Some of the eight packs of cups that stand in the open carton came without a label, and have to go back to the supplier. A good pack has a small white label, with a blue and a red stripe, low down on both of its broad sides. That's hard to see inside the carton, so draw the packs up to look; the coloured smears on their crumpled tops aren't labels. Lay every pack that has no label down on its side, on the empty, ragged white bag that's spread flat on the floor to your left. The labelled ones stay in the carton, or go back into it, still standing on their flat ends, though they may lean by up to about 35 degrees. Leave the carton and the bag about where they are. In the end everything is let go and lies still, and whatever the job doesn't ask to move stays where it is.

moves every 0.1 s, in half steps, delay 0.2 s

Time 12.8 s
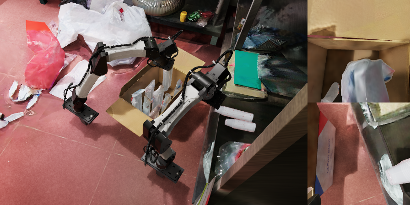C558 R561717393527588540581501441094 L523750468537586536582488444030

L455320485516498471490
L460338484514500475490
L471360486514500475490
L465352481516500471490
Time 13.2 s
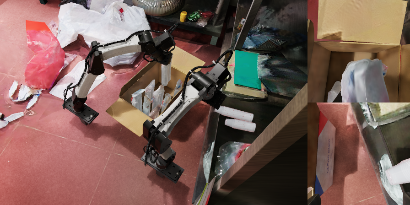C558 R561717393527588540581501441094 L520737467540583539582486444030

L453338475518500470490
L457350477516500471490
L445320478521500463490
L449352487519498467490
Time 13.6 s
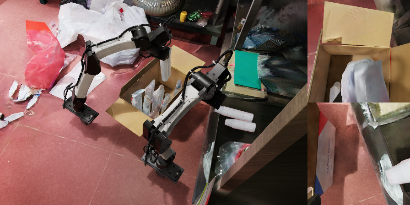C558 R561717393527588540581501441094 L517725465546579541580483442030

L438338485522498465490
L450368489518498470490
L425362492525496473490
L400350500529494472490
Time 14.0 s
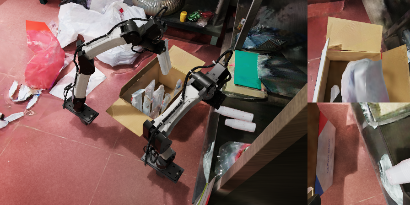C558 R561717393527588540581501441094 L512712463553572545578480441030

L410370500525494477490
L413392505523492481490
L431424510518492487490
L439448511517492493490
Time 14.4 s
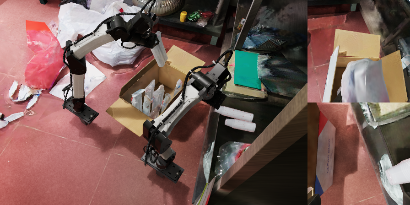C558 R561717393527588540581501441094 L502698463557564552578479440030

L442454512514494492490
L443448509513494491490
L445438509514494488490
L446434511514492485490
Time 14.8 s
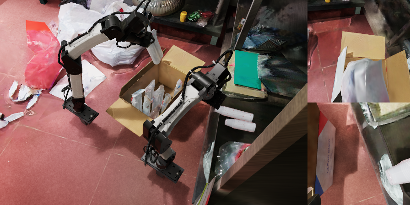C558 R561717393527588540581501441094 L498699463554565554578485440030

L446438514514492485490
L446442514514492485490
L448442513512492486490
L456442511511492485490
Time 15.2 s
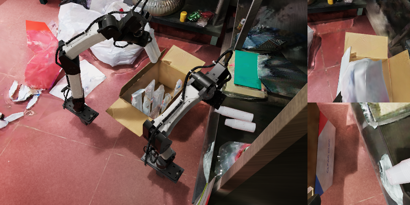C558 R561717393527588540581501441094 L496698464553564556579487440030

L464444508511494485490
L466444507510494483490
L466444507510494483490
L466446507510494483490
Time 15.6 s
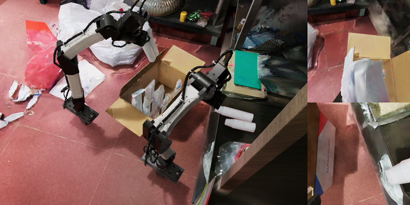C558 R561717393527588540581501441094 L494698465552564557579488440030

L466446507510494483490
L470446506508494484490
L483456504507496485490
L497474502505498489490
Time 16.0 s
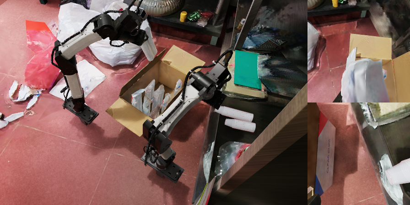C558 R561717393527588540581501441094 L490694465553561559580487441030

L507488503503500493490
L507494500
L504500499
hold
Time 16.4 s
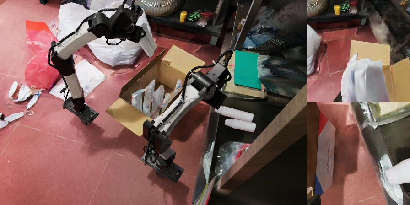C558 R561717393527588540581501441094 L489691466555557561580485442030

L503502498
L502504499
L502504499
L502504499
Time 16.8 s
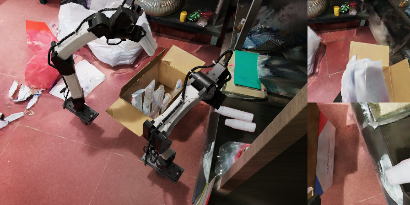C558 R561717393527588540581501441094 L490690466555556561580485442030

L502504499
L502504499
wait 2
L475500513503498505490
L450496526509494509490
L426502538512490514490
L413504540514488517490
L410510539514488520490
L419526538512488521490
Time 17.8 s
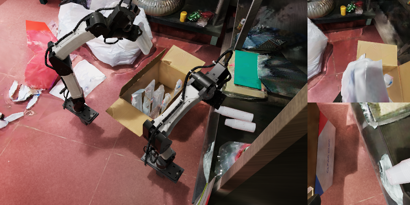C558 R561717393527588540581501441094 L481692471549558565583492444030

L425540536510488525490
L430552532508488526490
L436552531507488524490
L439552531508488521490
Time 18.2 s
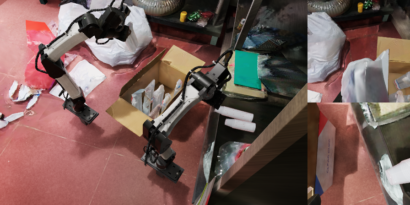C558 R561717393527588540581501441094 L468699476538560570586504450030

L439552531507488520490
L439554528507488520490
L441554527507488520490
L442556526507488520490
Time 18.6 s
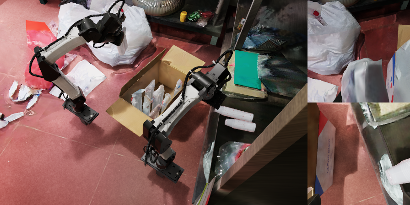C558 R561717393527588540581501441094 L459708480528563572588514454030

L442556526507488520490
L442556526505488521490
L442556526505488521490
L444556525506488523490
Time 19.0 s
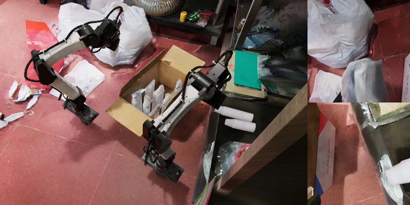C558 R561717393527588540581501441094 L449721483515566574588525460030

L443558523506488523490
L442558522506488523490
L440558523506486523490
L440558523506486523490
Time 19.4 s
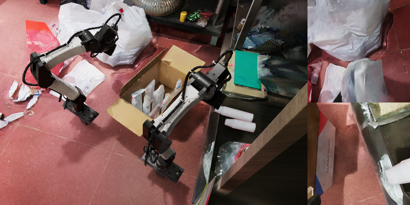C558 R561717393527588540581501441094 L442731486505567574587534464030

L440558523505486524490
L439558521505488524490
L441556520505488524490
L439556518505488524490
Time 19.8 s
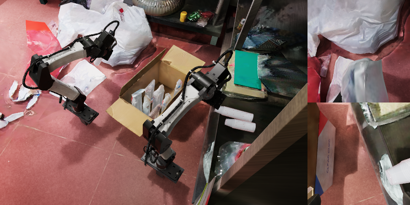C558 R561717393527588540581501441094 L431744489491567574584544470030

L439556518505488524490
L438556517505488524490
L437556515505486524490
L437556515506486525490
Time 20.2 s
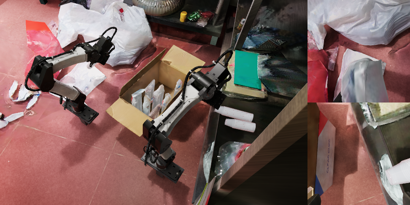C558 R561717393527588540581501441094 L422755491480566572581553474030

L437556515504486527490
L436560513502486528490
L435564512501486529490
L435564509500488527490
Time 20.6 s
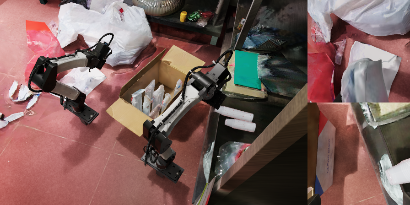C558 R561717393527588540581501441094 L414764492470563572577560479030

L434564507500486527490
L436562506500486527490
L437560505500486527490
L435558502500486527490
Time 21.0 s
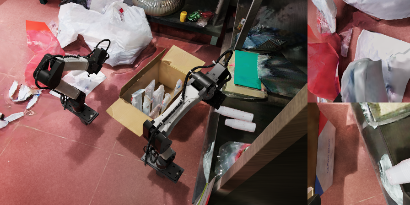C558 R561717393527588540581501441094 L403777493458560568570569483030

L434556500500486527490
L438552499501488526490
L442554497501488526490
L444554498501488526490
